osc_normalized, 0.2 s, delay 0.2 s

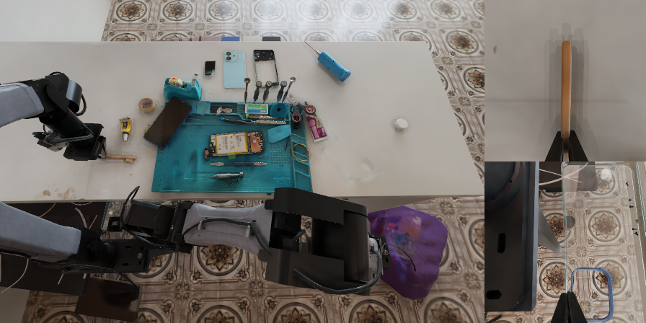R 66 202 -4, -1 56 -83, 100 -1 -2, 2. L 271 374 14, -10 4 -99, 99 -3 -11, 6. Camera 34 -26 607, 34 -2 -94, -1 -100 1

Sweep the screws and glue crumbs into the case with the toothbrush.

[0.000, 0.000, 0.000, 0.000, 0.000, 0.000, 1.00, -0.124, -0.006, -0.009, 0.002, 0.012, -0.013, 1.00]
